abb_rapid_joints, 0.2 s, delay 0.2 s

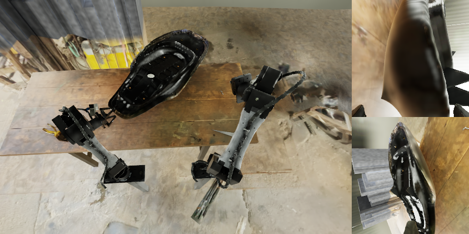R joints -31 68 96 -72 -34 55, 272 -284 388, 81 17 -56, -52 -24 -82, 0. L joints 41 116 55 -34 80 13, 333 304 66, 64 -75 -18, 2 -21 98, 92. Camera -184 -27 989, 46 -2 -89, -5 -100 0
T_ROB_R: MoveAbsJ [-31.2,67.6,96.4,-71.8,-34.4,54.9], vmax, fine, tool0;
T_ROB_R: g_MoveTo 0.0;
T_ROB_L: MoveAbsJ [41.4,116.3,54.9,-33.9,79.6,12.5], vmax, fine, tool0;
T_ROB_L: g_MoveTo 92.3;

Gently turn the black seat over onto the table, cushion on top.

T_ROB_R: MoveAbsJ [-31.2,67.6,96.4,-71.8,-34.5,54.9], vmax, fine, tool0;
T_ROB_L: MoveAbsJ [36.4,118.7,58.5,-34.9,78.9,13.7], vmax, fine, tool0;
T_ROB_L: g_MoveTo 93.1;
